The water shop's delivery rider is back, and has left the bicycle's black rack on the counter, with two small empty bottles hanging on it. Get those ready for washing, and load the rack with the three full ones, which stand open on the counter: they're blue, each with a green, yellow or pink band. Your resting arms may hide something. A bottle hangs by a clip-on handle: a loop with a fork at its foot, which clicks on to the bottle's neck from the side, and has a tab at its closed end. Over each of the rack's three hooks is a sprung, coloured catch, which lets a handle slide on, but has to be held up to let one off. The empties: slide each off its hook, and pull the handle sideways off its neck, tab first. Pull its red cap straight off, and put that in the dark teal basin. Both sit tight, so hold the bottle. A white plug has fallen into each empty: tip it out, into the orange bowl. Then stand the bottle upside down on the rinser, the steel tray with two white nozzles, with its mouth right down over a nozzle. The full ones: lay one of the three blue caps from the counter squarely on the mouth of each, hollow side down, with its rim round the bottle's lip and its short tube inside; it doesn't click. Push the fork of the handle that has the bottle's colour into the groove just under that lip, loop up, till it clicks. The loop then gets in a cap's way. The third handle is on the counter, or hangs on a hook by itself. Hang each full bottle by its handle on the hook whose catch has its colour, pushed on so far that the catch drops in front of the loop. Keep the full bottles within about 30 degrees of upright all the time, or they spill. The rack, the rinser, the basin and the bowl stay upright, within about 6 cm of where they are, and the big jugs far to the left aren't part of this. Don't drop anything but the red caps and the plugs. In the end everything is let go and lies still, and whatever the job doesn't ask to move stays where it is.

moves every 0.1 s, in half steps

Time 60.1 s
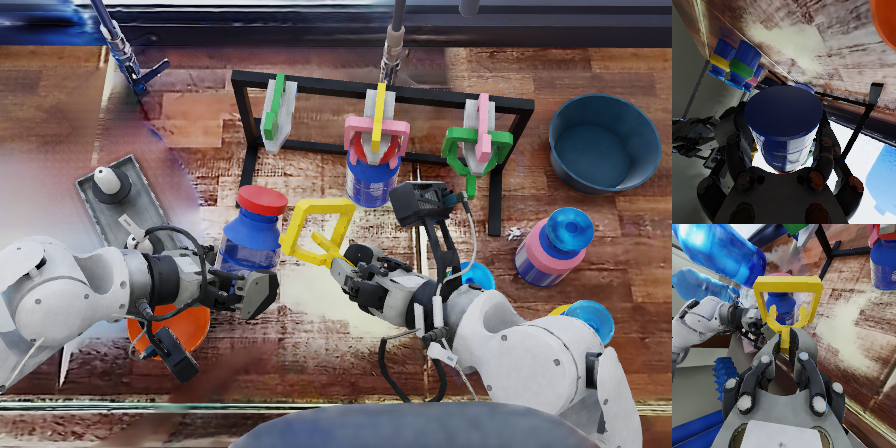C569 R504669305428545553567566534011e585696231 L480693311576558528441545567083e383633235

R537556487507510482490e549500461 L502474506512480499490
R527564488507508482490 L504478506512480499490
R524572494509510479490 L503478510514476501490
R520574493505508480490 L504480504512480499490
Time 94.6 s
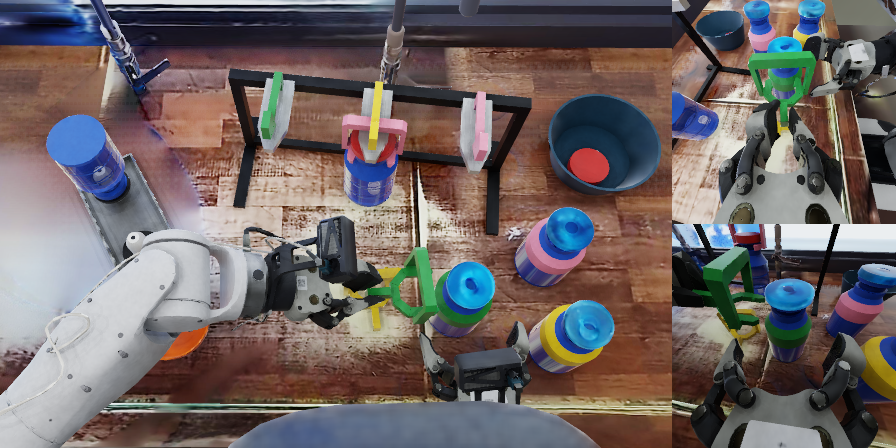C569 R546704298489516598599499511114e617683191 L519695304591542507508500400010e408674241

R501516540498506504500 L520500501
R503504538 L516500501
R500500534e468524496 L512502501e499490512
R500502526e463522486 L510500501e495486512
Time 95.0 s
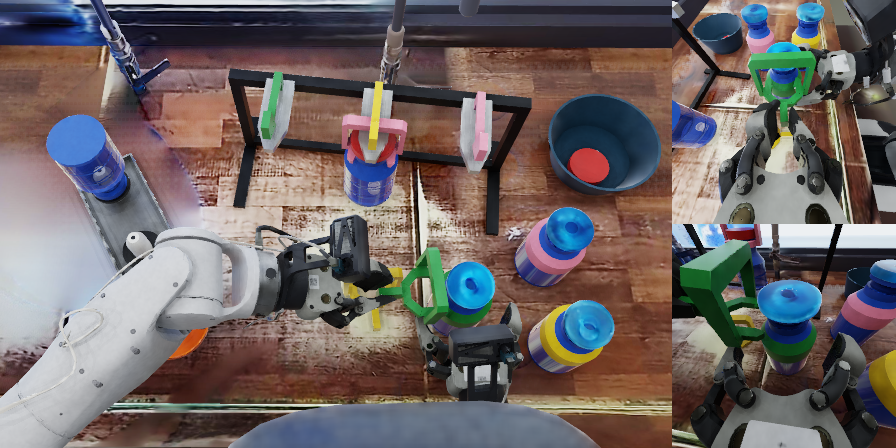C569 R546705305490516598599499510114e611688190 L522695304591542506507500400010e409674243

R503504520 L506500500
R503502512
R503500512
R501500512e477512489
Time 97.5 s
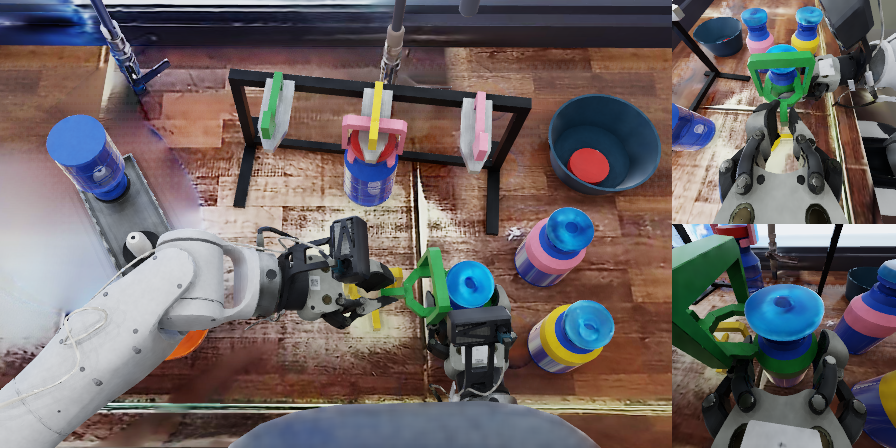C569 R546707310491516598600499509082e604692189 L522695304592538506507500400010e408672244

L500494500503500482490
L504496502501500484490
L510496501499500490490
L514494503500498494490e501494510
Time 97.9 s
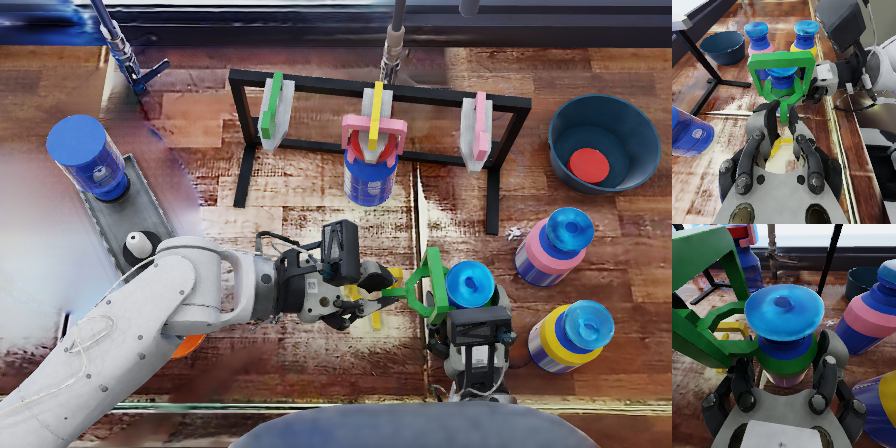C569 R546707310491517598600499509082e604692189 L523695304595531506506500400010e409674242

L514492503e499490512
L510494501
L510492501
L510490501
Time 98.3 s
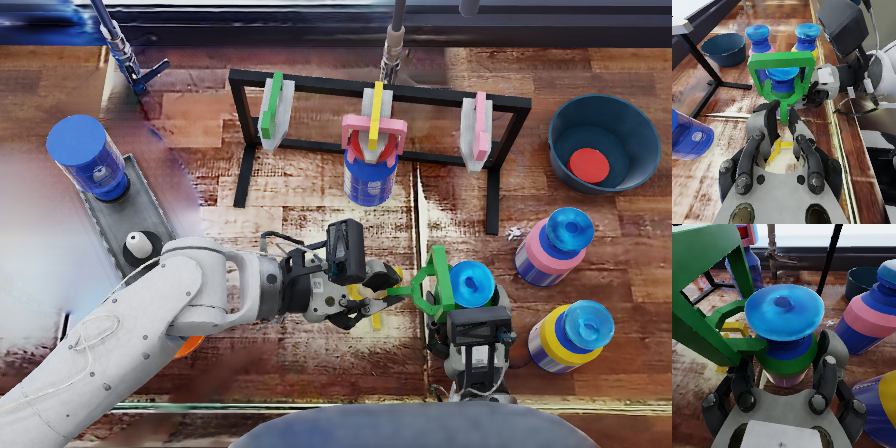C569 R546707310491517598600499509082e604692189 L525695304595530507507500400010e409673243

L510490501
L510490501
L514492501e501490514
L516494501e503490514
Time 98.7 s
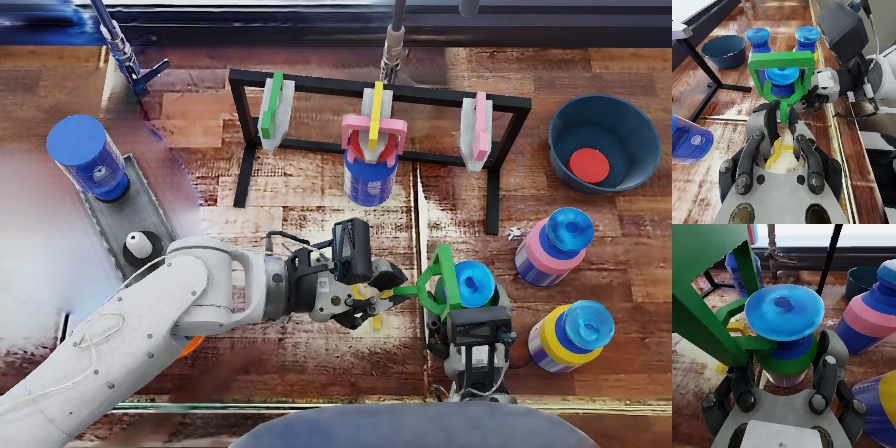C569 R546707310491517598600499509082e604692189 L526694304595530507507500400010e409672244

L514496501
L512498503
L514498503
L516496503
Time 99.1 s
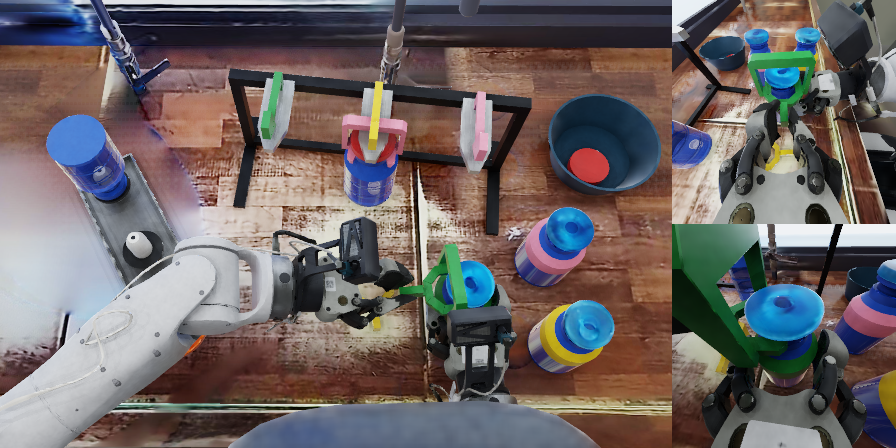C569 R546707310491517598600499509082e604692189 L529694304595530507507500400010e410672246

L516496503
L516496503
L516496501
L518496501
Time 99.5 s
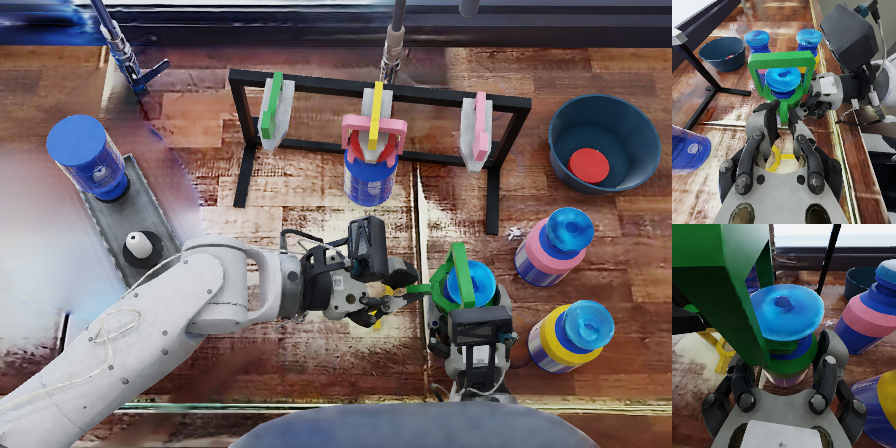C569 R546707310492516598600499509082e604692189 L531694305595530507507500400010e412673247

R496500498 L518496501
R496500498 L518496501
L518496501
L518496501
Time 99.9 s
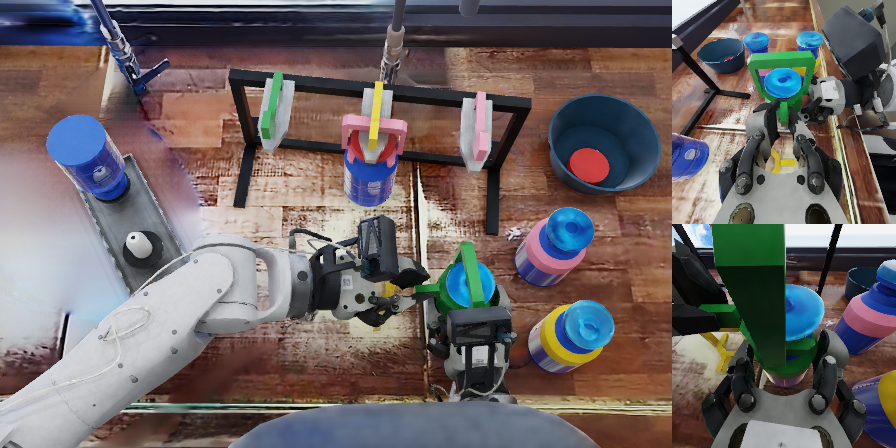C569 R546707310491516598600499509082e604692189 L534694305595530507507500400010e414673248

L518496501
L516496501
L516496501e507494512
L518496499e509496511
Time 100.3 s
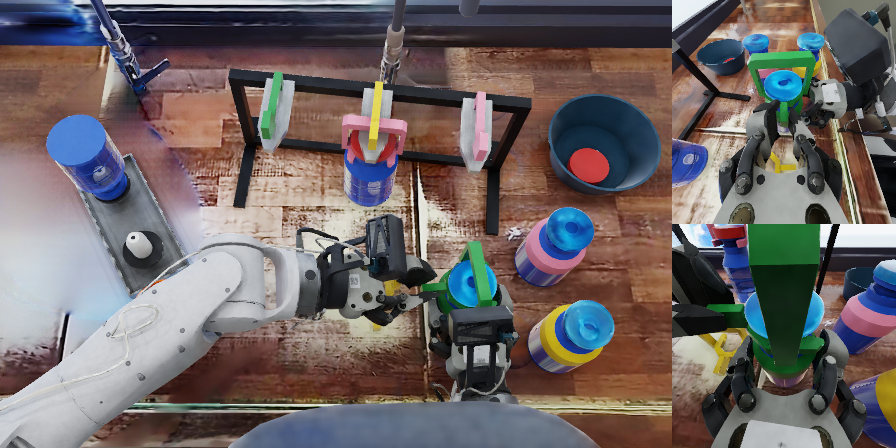C569 R547707310492516598600499508082e604692189 L536694305595530507508500400010e415673249

R494500498 L520498499
R490500497 L500500500
R488500497 L500500500
R488500497
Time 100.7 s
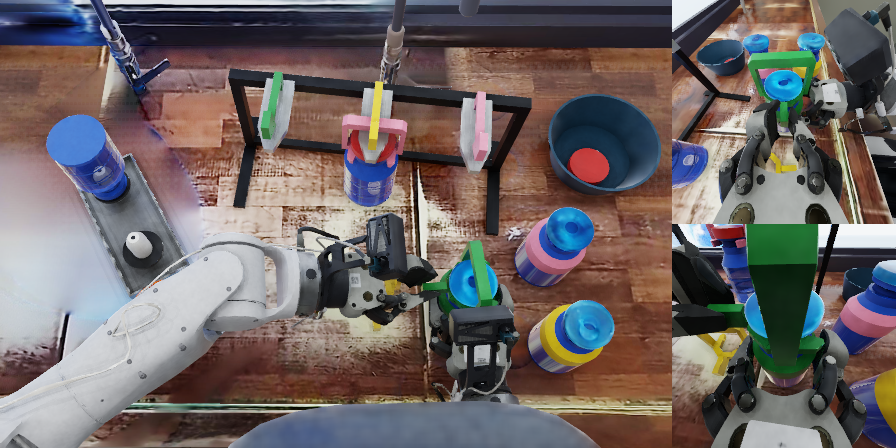C569 R547707310492516598600499508082e604692189 L536694306595530507507500400010e415673249

R492500497 L506500500
R492500497 L506500500
R492500497 L506498500500500500514
R492500497 L506498500500500500514
R492500497 L512502499498496502512
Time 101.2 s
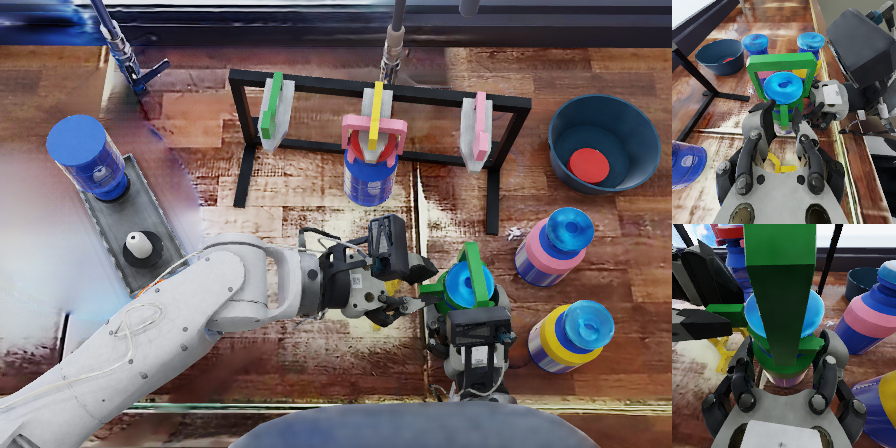C569 R546707310491516598600499509082e604692189 L536694305595530507507500400020e416673249

L518506503498490502500
Re489504491 L516502497498494498477
Re489504491 L510500493498500498477
L504498498500500498487
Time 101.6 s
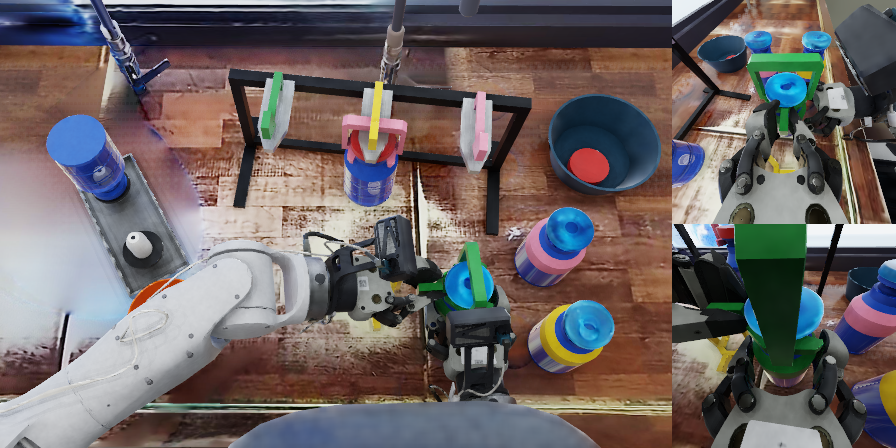C569 R546707310491516598600499509082e603692188 L538696306595531511511499401011e416674249

L504498498500500500490
L504498498500500500490
L504496498500500500490
R500500502500500500532 L502498498
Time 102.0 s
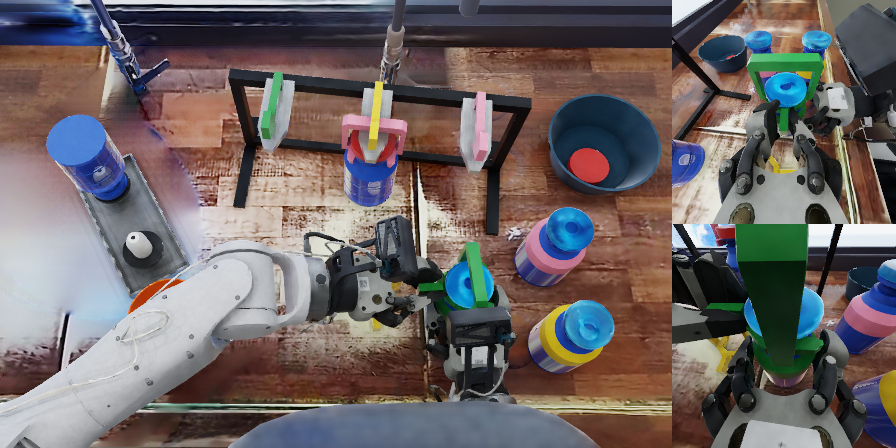C569 R546706310491516598600499509086e603692188 L538696306594531511512500401010e416674249

R500500502500500500532 L502498498
R500504500500500500524 L502498500
R500506498500500500507 L502498500
R502510498 L502496500
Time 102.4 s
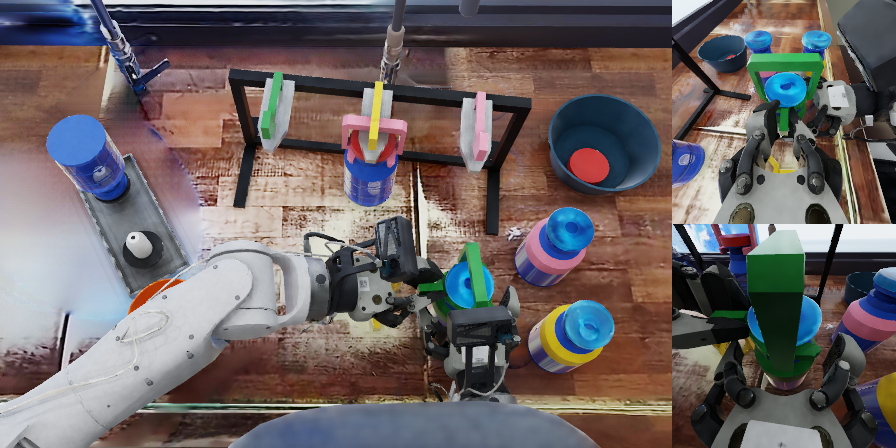C569 R546705310491514599600500509114e603692188 L538696306594531511512500401010e416674249

R502512498 L502496500
R502514498 L504498500
R502514494 L502496500
R501512490 L502494500
R503506462 L502472500
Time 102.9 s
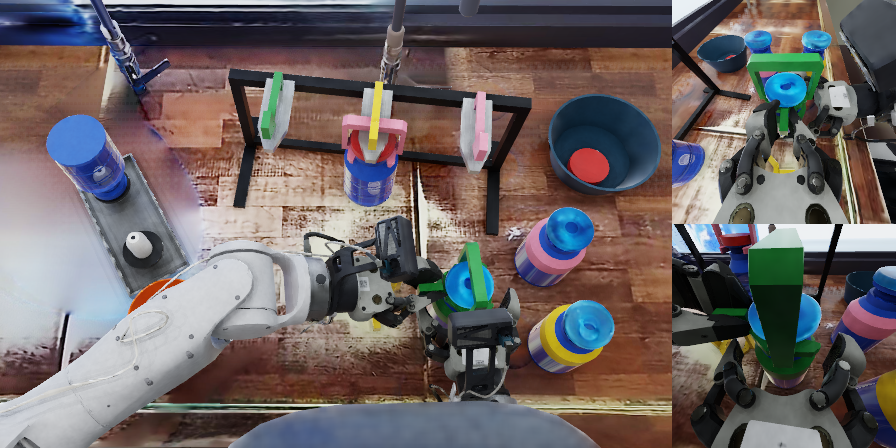C569 R546704309491514599600500509114e603691186 L538695306594532511512499401010e416674249

R506500435 L500452502
R505504427 L502438504
R504508442494500498500e505472448 L497420510502500494490
R503510454e497478452 L491412513502500494490
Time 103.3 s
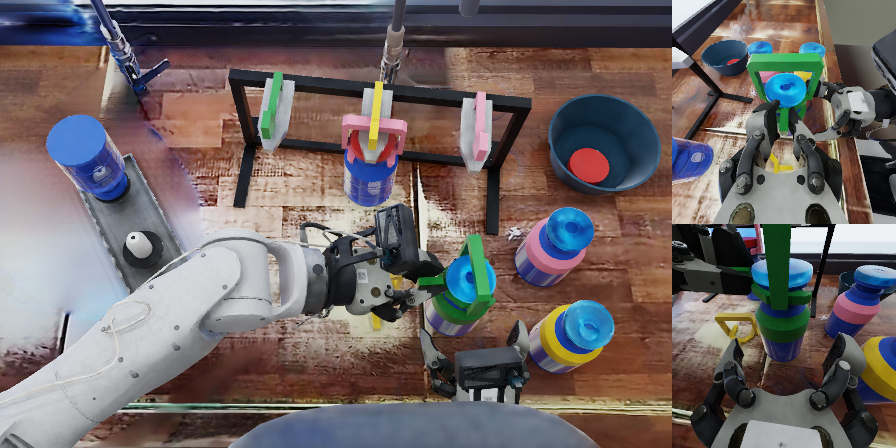C569 R547703298491514599600499509114e606686179 L537689305594533510511498401010e415671251

R504510464 L489414517504498496490
R501510478 L479420517504496496490e488488503
R501510492 L465424520502494494490e482490495
R502510496 L465434520502492494490
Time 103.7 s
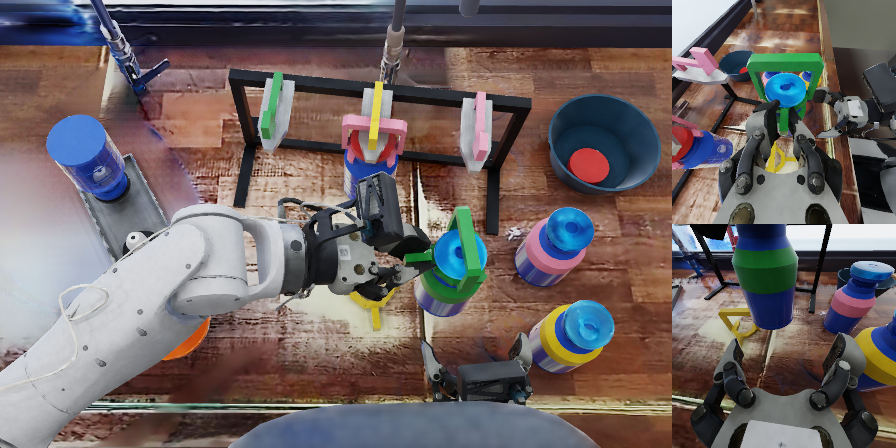C569 R547702294491515599600499509114e605684174 L531675309594532513514499401010e411668251

R502510496e489498487 L455448521502488496490
R502510496e487500485 L445456522502486496490
R502512498 L445464522504486496490
R500512498 L443478520502482496490
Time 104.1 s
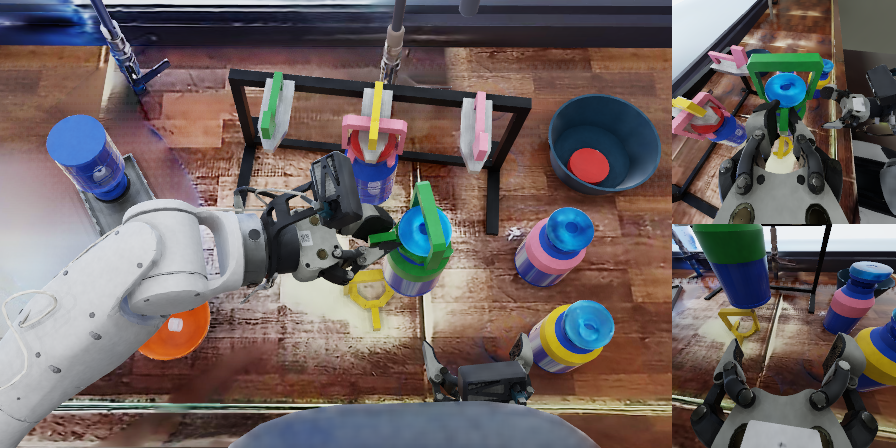C569 R547702294491515599600499509114e604684173 L521670313592533521522500403010e405665248

R500512498 L437484520502478494490
R500512498 L443488518502480496490
R500512498 L443492518502478496490e473504456
R500512498 L439494520504472496490e471506450
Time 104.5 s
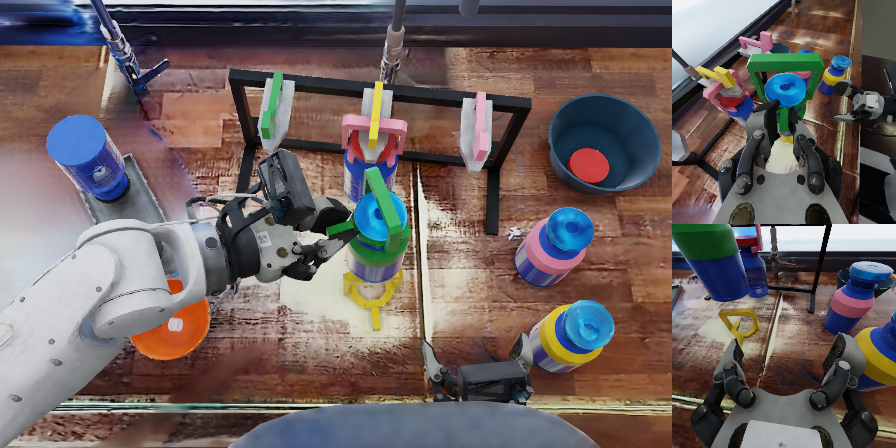C569 R547702294492515599600499509114e604684173 L507671317587532537539500408010e397664239

R500512498 L457492515504480496490
R500508498 L464496508502478496490
R500506498e491500491 L457500513504470496490
Re491500491 L453510511504464498490
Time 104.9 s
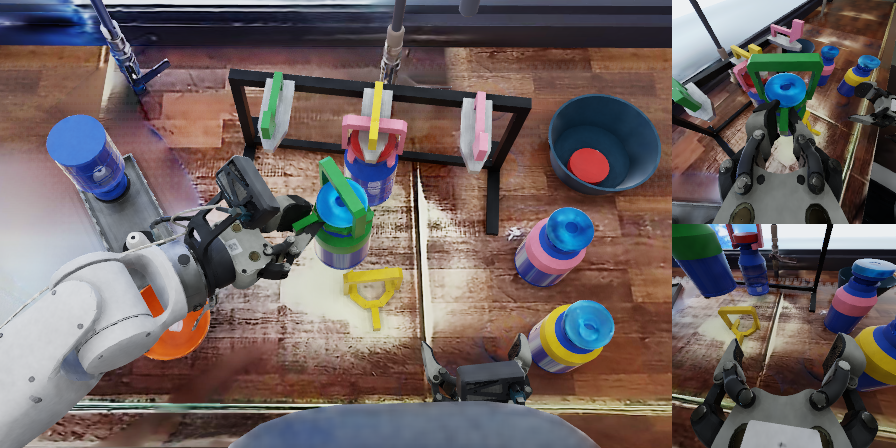C569 R547703294491515598600499509114e603685172 L499673320580531552554500416010e393664231

R502504498 L460514509504462496490
L470514504504462496490
L470514504504462496490
L472514502504464496490
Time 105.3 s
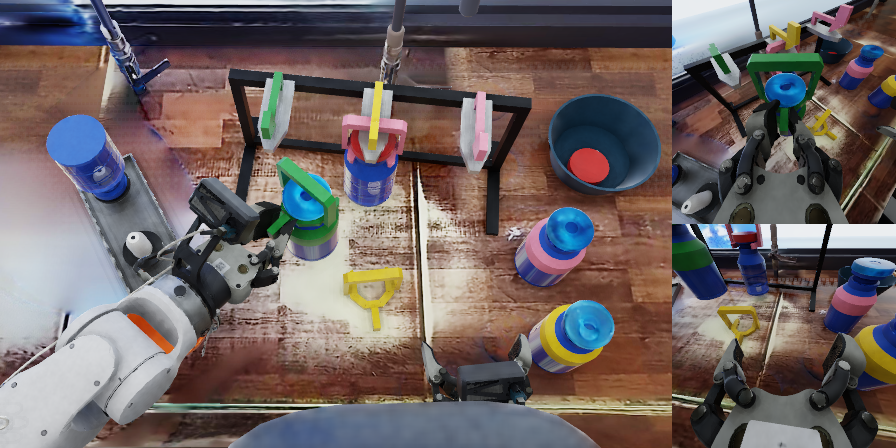C569 R547703294491516598600499509114e603685172 L489679323559530575578501438010e391666223

L474516502504464496490e518534475
L474516504504464496490e525540478
L472516506502462494490
L477514512504466496490
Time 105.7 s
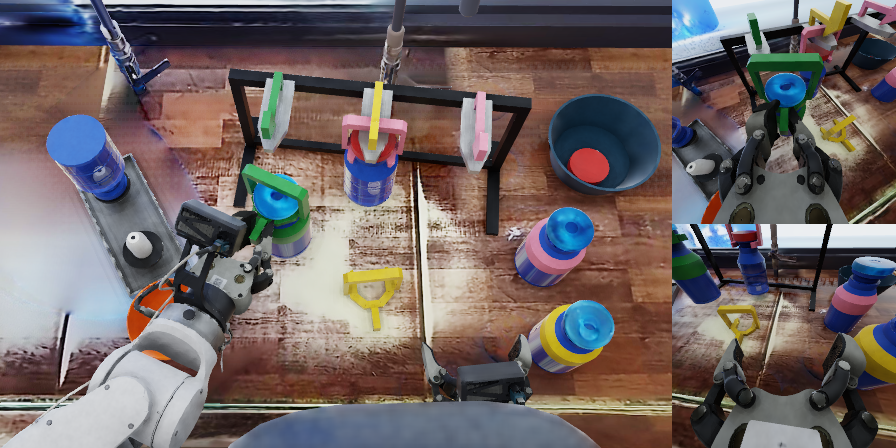C569 R547704294491516598600499509114e603685172 L481685324536529589592501462010e395672220

L485512515504472496490
L493502513504484498490
L499496516502492498490
L500490524504494498490
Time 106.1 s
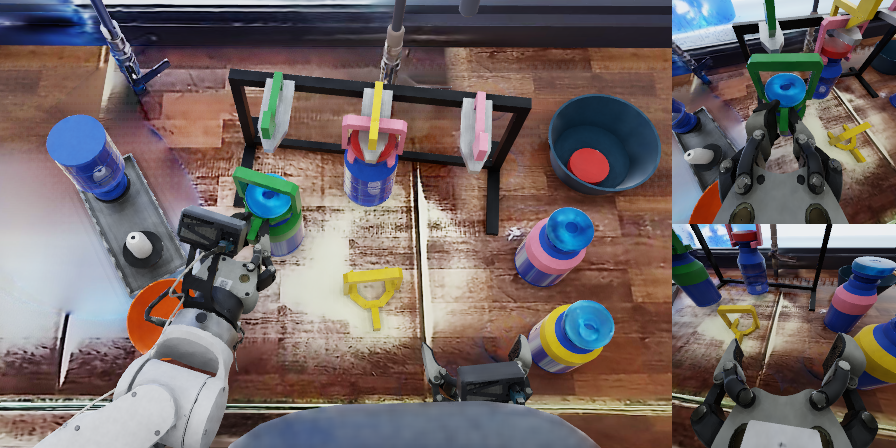C569 R547704294491516598600499509114e603685172 L480688326527530592596500471010e399676220

L498488528506494498490e522520507
L497486522506494498490e522520503
L499486514504496498490
L499486514
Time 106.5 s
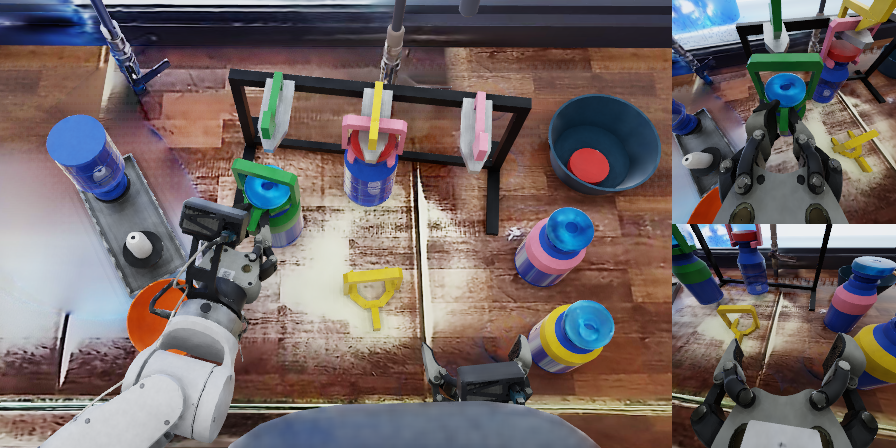C569 R547704294491516598600499509114e603685172 L479689330524529592597500474010e402679221

L499484518
L501482518
L503482518
L503482516e514510505
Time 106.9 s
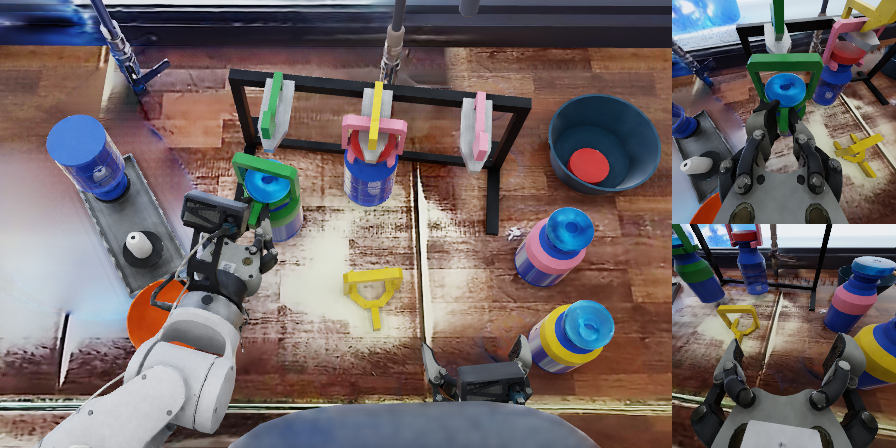C569 R547704294491516598600499509114e603685172 L479689332524529593597500475010e403679222

L501482512e512510501
L499482508
L498486506
L500484504
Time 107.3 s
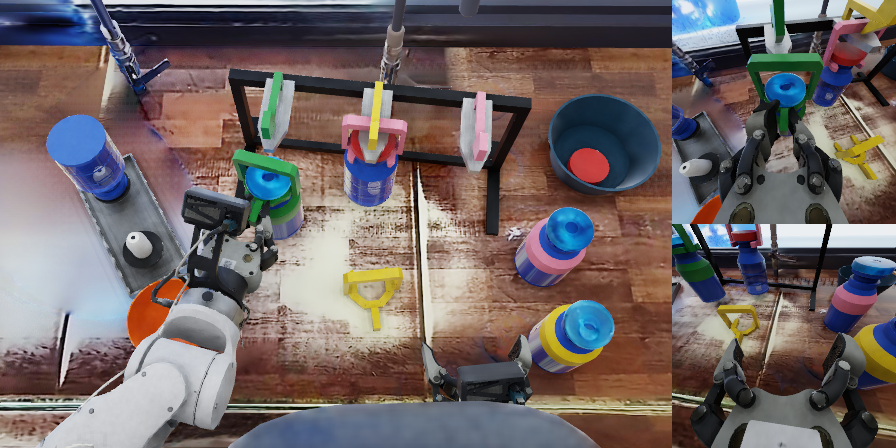C569 R547704294491516598600499509114e603685172 L479689333524529593597500475010e404681222

L500484504
L500482504
L500482504
L500482504
L500482504
L500482506
L500486504
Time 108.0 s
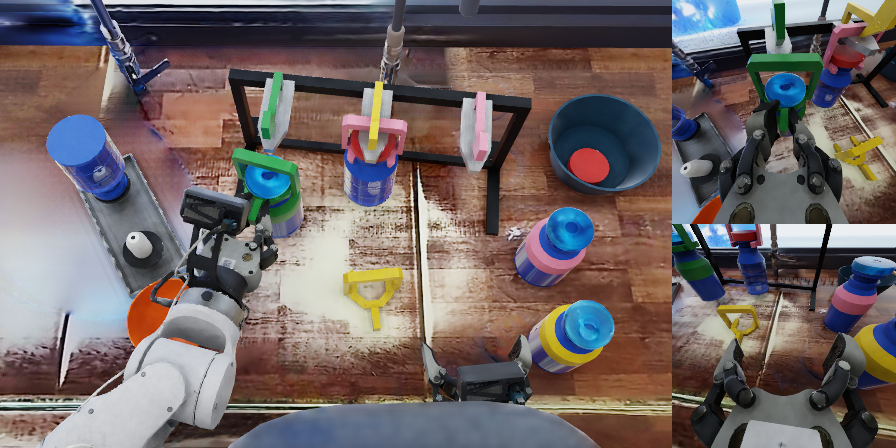C569 R547704294491516598600499509114e603685172 L479688333524528593597500475010e404681222

L500490502
L500492502
L500492502
L500492502
L500492504500498500490
L499492508
L501490512498500502490
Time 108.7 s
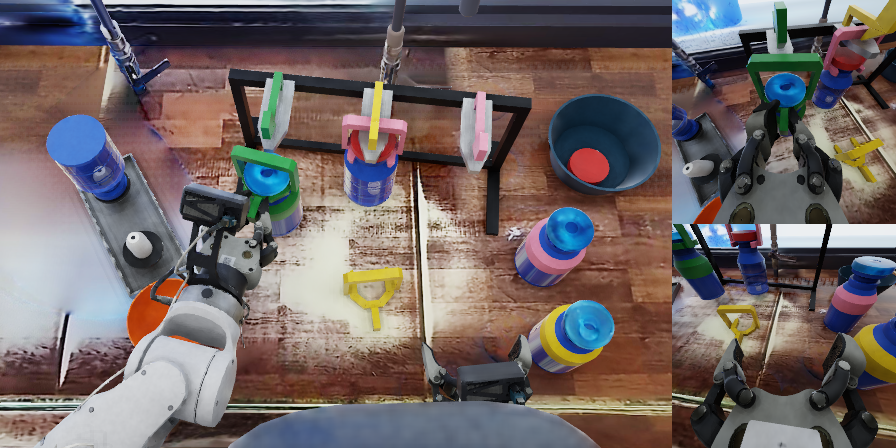C569 R547704294491516598600499509114e603685172 L479688334523529593597500476010e405681223

L499494516496502502490
L501492520
L501494518
L501494516
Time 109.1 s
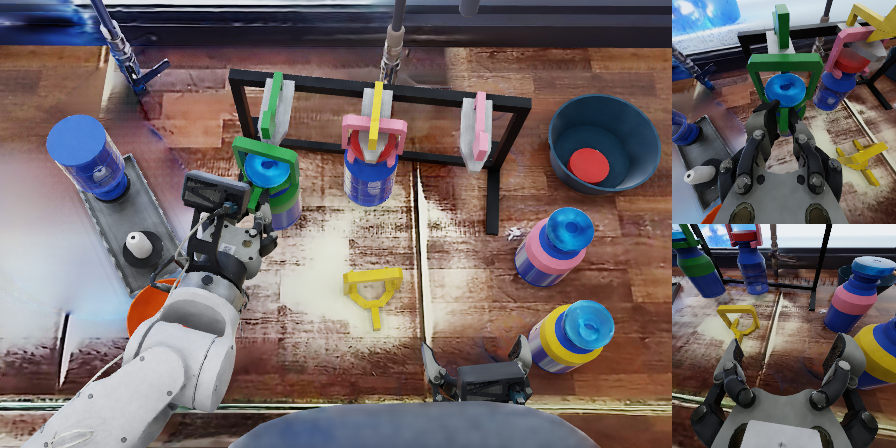C569 R547704294491516598600499509114e603685172 L479687336524531592597501475010e405680225

L503494516
L503494516
L503494514
L503496510
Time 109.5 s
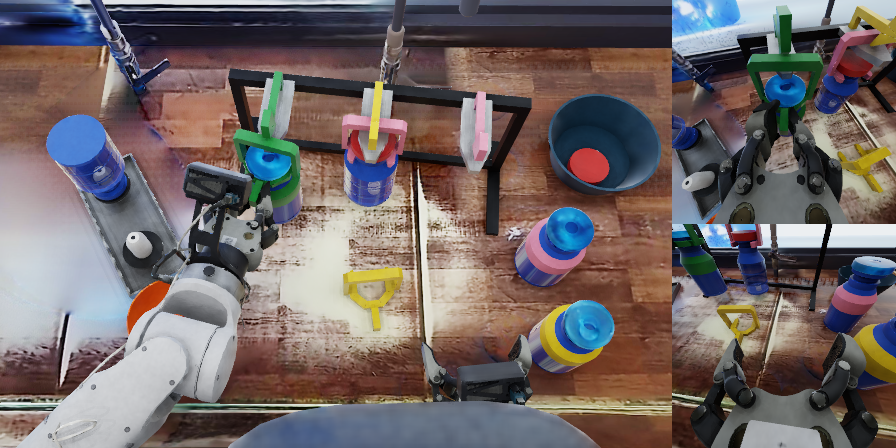C569 R547704294491516598600499509114e603685172 L479687339524531592597501475010e406680227

L502496504
L502496502
L502496502
L502496502
L502496502
L502496502
L502496502
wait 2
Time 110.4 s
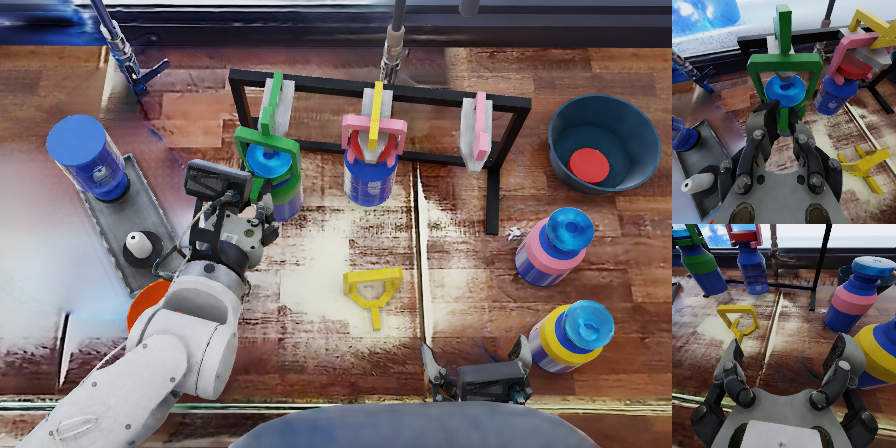C569 R547704294491516598600499509114e603685172 L480687339524530592597501475010e407681228

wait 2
L501502514
L502506528
L503506542
L503504548
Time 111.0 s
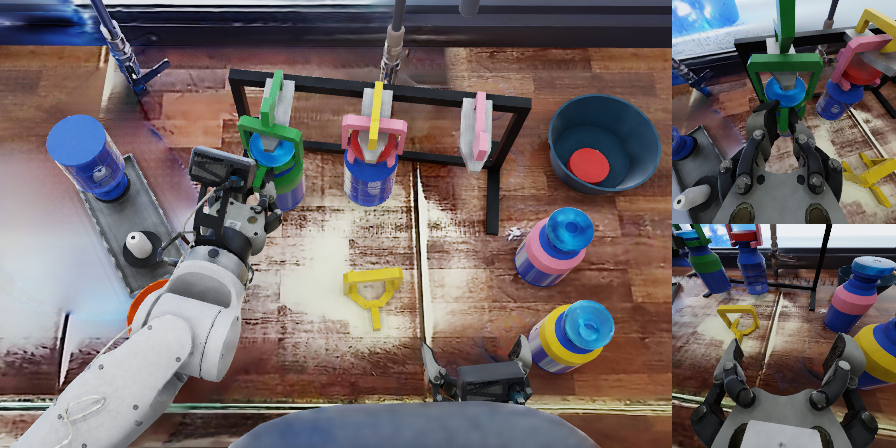C569 R547704294491516598600499509114e603685172 L480688345524531592597501474010e409681231

L503502544
L503500540
R489490511498492498500 L502502528
R477480520494484496500 L501504518
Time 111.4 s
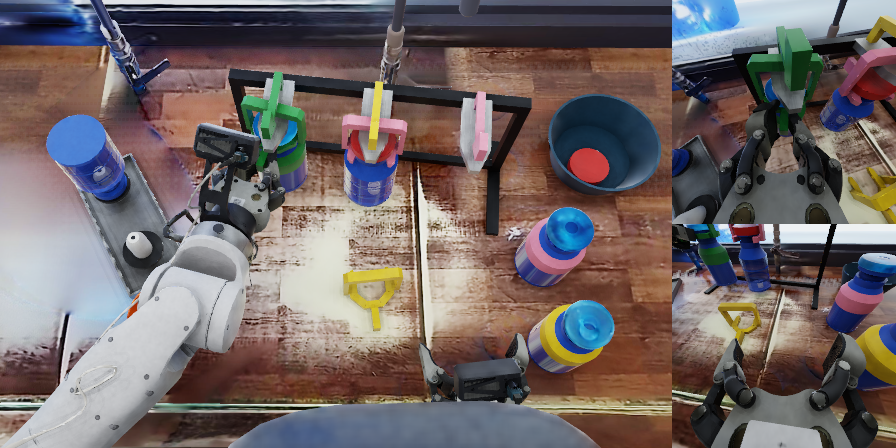C569 R546704295488519597599499512114e604685174 L481688352524530592597501475010e412681235

R464458534495476492500 L501506508
R457448541493470492500 L500504502
R466452536498476494500
R468450536497478492500 L500502500500500500535
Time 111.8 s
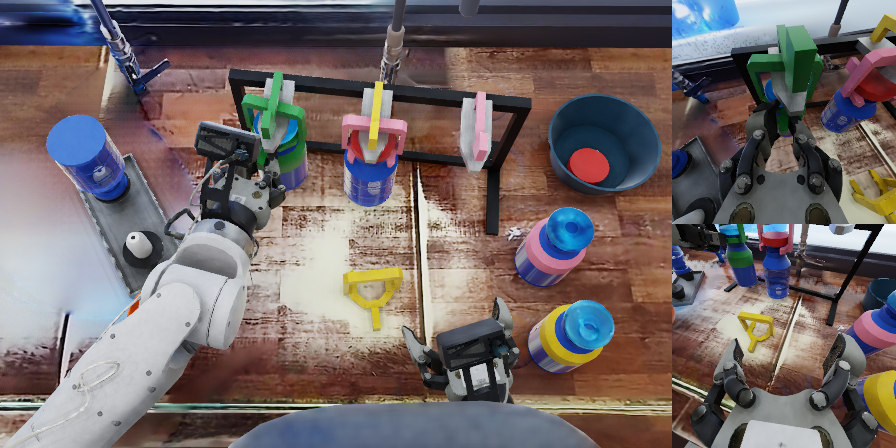C569 R538698301472526592595495530114e608688184 L481689353524530592597501475013e413681236

R458454537493472490500 L500502500500500500535
R466450536498478494500 L498506498498500500528
R471450540498478494500 L495510490496500500509
R461450541493470492500 L495510484
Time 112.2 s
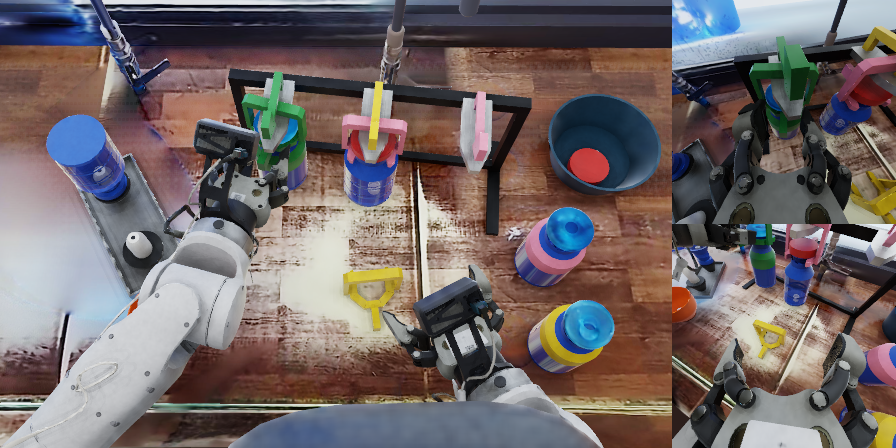C569 R530691307457534583587493548114e608690198 L481686353525528593597501474044e412681235

R475452540498478494500 L493514484
R481454541498480494500 L491510462496502502500
R473460542493474492500 L490502437496506500500
R481456543497478492500 L492504440496506500500
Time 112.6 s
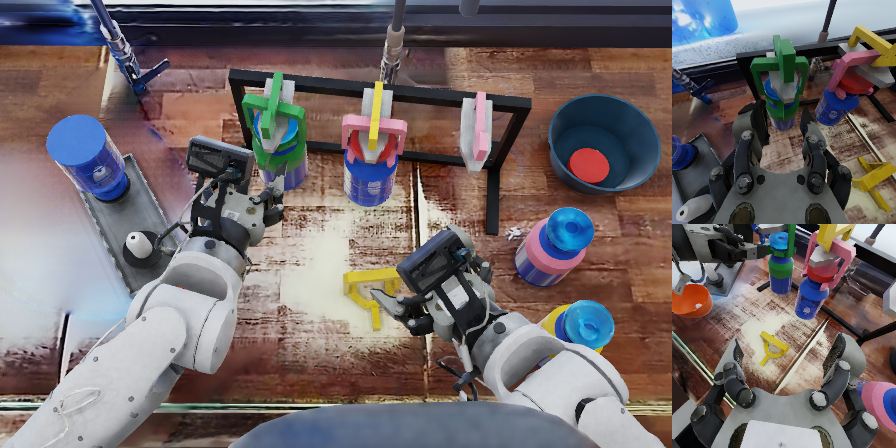C569 R525685313446540574578492562114e608691213 L481685346527527592596500472044e409680231

R483452549495476492460 L507512449500514498500e481504455
R480450553491470491460 L523518450502522498500e483504455
R491456547498482494460 L514524465498514498500
R495456546498480494466 L524528476500518498500
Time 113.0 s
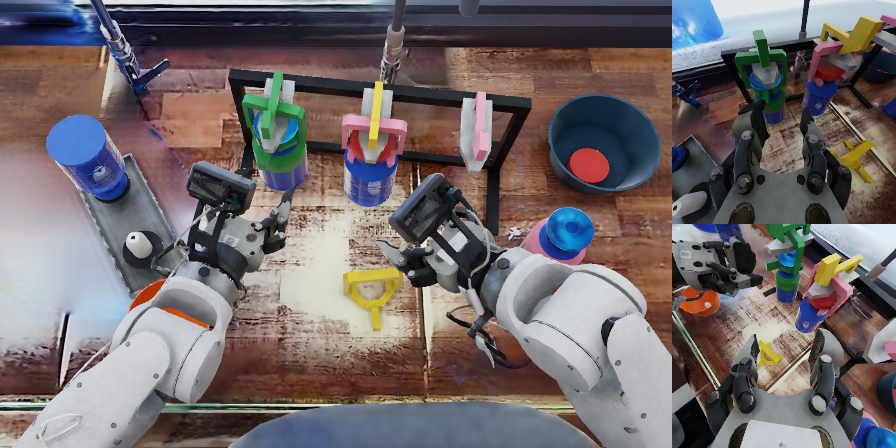C569 R522677322436548560565492576066e605687233 L485684337540523589591500459044e405681224

R489462549489468493478 L546532475504528496500
R497462546496480494489 L529538482500518498500
R499464544496484494500 L533544490498514500500
R495468540491474493500 L554544494502520500500
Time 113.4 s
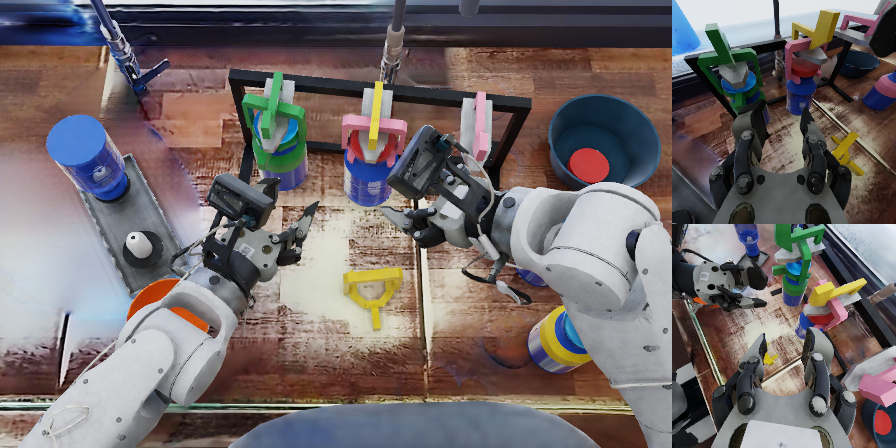C569 R521673329430554547552494585050e603681245 L492687335551519584585500448044e405681223

R501464548494478494500 L554544494500518498500
R501466544496480494500e502432562 L541544509498514500500
R499472538494480494500e506426556 L535542520500512500500
R507474538495484492500 L530540524500508500500e533514520
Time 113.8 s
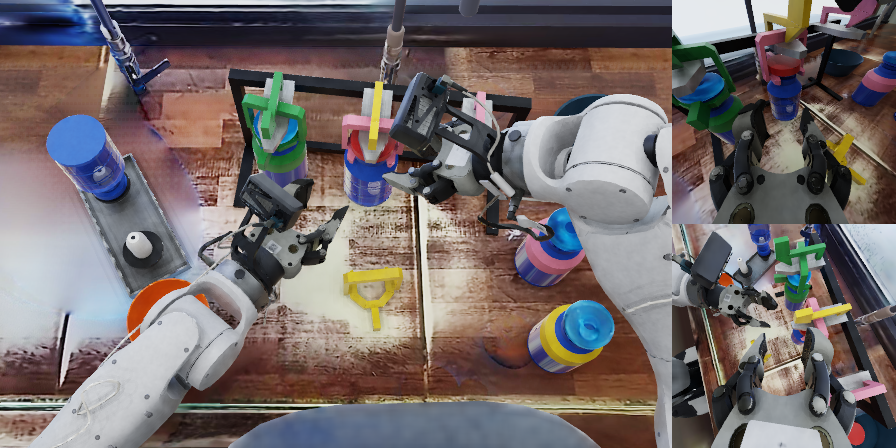C569 R521666338426559531536497593050e601668258 L503693337562515577578500437044e411683228

R506478532496488494500 L525536518498506500500
R497484520498492496500 L517528511
R497488514498492498500e513454517 L509524513496502502540
R497490508498492498500e519450515 L507526512496502502540
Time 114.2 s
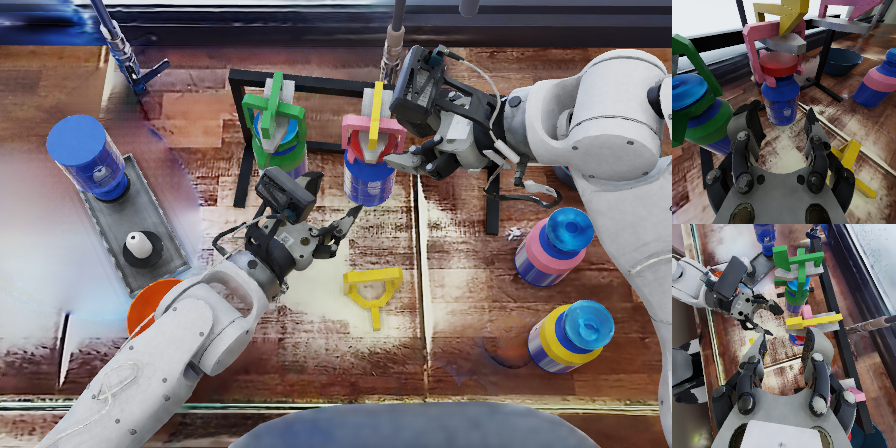C569 R520664341425561524529499596050e600660264 L507696341564514575576500435065e415685231

R509494513500496494500 L503524514498502502540
R505492512 L503524508496502502534
R501494508498496498500 L503522508496500502522
R498494506e509466509 L503520508496500502511
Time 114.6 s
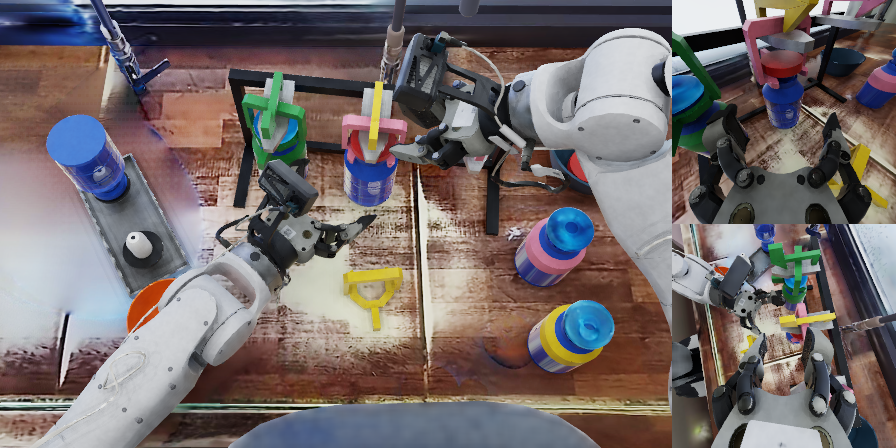C569 R522663343426563522528499596050e601655266 L507697343565514575576500435106e417685233

R498494506500494500500e513462507 L502522506
R507496508 L503520508
R504498506 L502520502
L500516498
